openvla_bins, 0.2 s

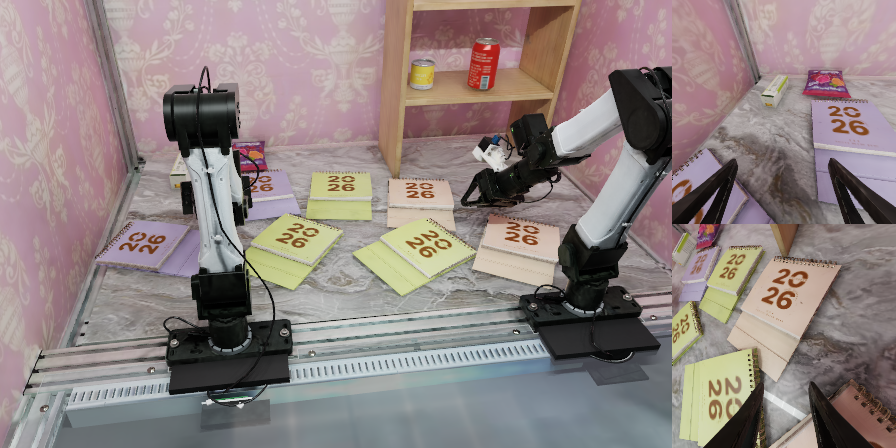R 300 -49 1143, -54 36 77, 83 7 55, 47. L -269 -71 1140, -39 -19 90, 92 -12 38, 95. Camera 657, 0 -83 -55

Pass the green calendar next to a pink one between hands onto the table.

122 135 121 115 117 128 109 128 128 128 128 128 128 255
